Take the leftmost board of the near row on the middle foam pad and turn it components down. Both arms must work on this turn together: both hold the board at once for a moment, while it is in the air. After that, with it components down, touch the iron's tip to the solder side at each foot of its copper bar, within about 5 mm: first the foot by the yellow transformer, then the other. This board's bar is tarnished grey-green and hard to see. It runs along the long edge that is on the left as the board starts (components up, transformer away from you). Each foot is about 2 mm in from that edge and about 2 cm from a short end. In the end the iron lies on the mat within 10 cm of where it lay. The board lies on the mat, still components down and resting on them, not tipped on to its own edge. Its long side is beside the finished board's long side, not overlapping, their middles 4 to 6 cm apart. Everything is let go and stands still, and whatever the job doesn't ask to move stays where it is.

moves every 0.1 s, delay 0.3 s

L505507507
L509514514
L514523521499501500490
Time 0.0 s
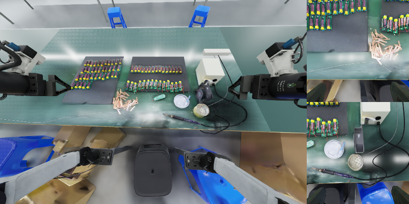C565 R579571296503588548600499495092 L402573303501589546600500498092

L516528524498500500490
L517530524497499500495
L517530524497499500493
L517529524497499500493
L516529524
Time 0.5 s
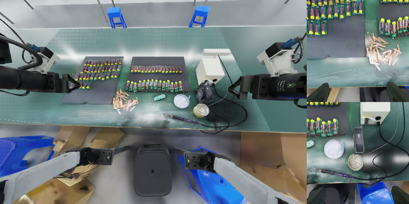C565 R579571296503588548600499495092 L408581312503588547600500495083

L516530524498499500493
L517530525498499500493
L517530523
L517531524497499500493
L517531524497499501493
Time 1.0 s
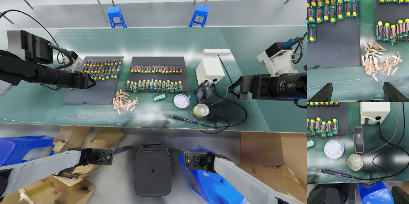C565 R579571296503588548600499495092 L415592323503589546600500494071

L517530524
L517530524498499501493
L517530525498499500493
L517529525
L518527526499500500492
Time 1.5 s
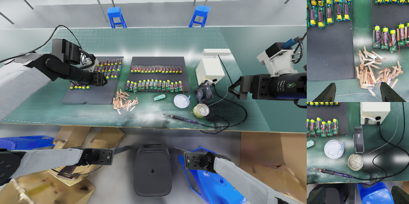C565 R579571296503588548600499495092 L423604334503590544600500493061

L519523529501500500492
L519518531
L519518532502500500493
L519519532502500500493
L518518531502501500500
